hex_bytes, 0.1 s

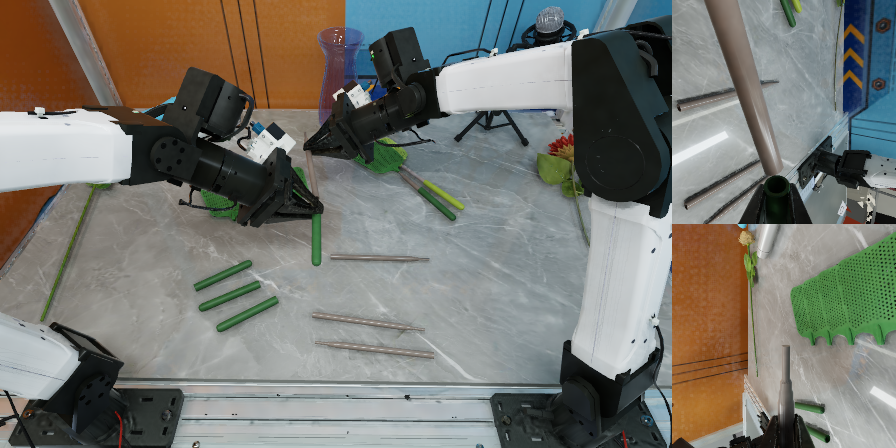R -39 385 536, -86 50 11, 51 86 7, 9. L -34 387 391, 80 59 11, 60 -79 -11, 12. Camera 541, 0 73 68, 100 0 0

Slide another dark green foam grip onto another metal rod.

800800800800800800FFF80A8058017F77F87FDEB2
